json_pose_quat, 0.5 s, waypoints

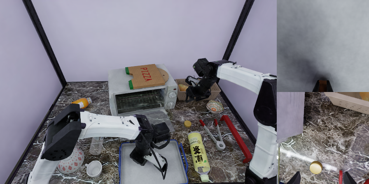R 406 -269 122, 20 18 -96, 25 -96 -13, 58. L 139 10 16, 1 1 -100, -82 58 0, 9. Camera -159 22 684, 75 0 -66, -2 -100 -2
{"right": {"position": [0.406, -0.269, 0.122], "rotation": [0.081, -0.984, -0.118, -0.110], "gripper": 0.058}, "left": {"position": [0.139, 0.010, 0.016], "rotation": [0.005, -0.459, 0.888, 0.002], "gripper": 0.009}}

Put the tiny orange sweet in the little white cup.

{"right": {"position": [0.334, -0.250, 0.069], "rotation": [-0.007, -1.000, 0.007, 0.004], "gripper": 0.059}, "left": {"rotation": [0.007, -0.459, 0.888, 0.001], "gripper": 0.000}}
